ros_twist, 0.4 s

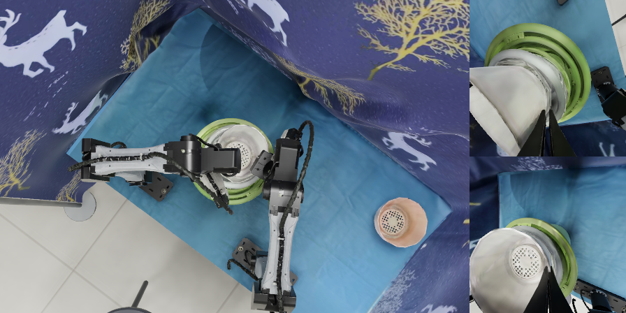R 229 -48 251, 20 40 -89, 15 -91 -37, 2. L 142 52 254, 15 -12 -98, -84 51 -19, 7. Camera 72 -69 1690, 8 6 -99, 59 -80 0

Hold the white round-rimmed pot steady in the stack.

right_twist: {linear: {x: 0.000, y: 0.000, z: 0.000}, angular: {x: 0.00, y: 0.00, z: 0.00}}
right_gripper: {position: 0.000}
left_twist: {linear: {x: 0.012, y: -0.003, z: -0.019}, angular: {x: 0.01, y: -0.01, z: -0.10}}
left_gripper: {position: 0.008}
